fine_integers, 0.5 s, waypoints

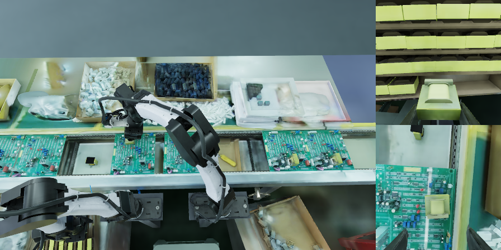R 289 190 79, 1 39 -92, 100 8 5, 64. L -52 390 -112, 1 16 -99, 99 13 3, 43. Camera -118 -26 872, 48 -2 -88, -2 -100 1
28873,18966,7899,-19266,-20993,-4395,6437,-5203,39036,-11211,-19969,-22885,-1967,4281

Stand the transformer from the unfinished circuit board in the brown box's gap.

28931,19010,7851,-19291,-21003,-4385,6504,-5547,38132,-11537,-19636,-23115,-1351,0
